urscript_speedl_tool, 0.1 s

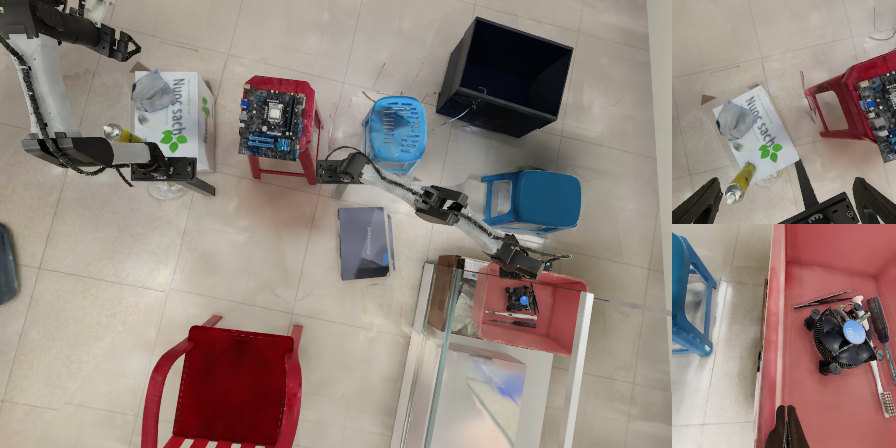R 702 1059 -93, 63 72 -28, -19 -21 -96, 3. L -493 788 509, 20 89 42, 91 -1 -42, 92. Camera 1093, 7 100 6, 100 -7 0

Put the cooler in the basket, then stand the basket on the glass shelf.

speedl(in_tool([-0.034, -0.010, 0.032, 0.00, 0.00, 0.00]), a=5) # right
rq_move(255) # right
speedl(in_tool([0.000, 0.000, 0.000, 0.00, 0.00, 0.00]), a=5) # left
rq_move(0) # left
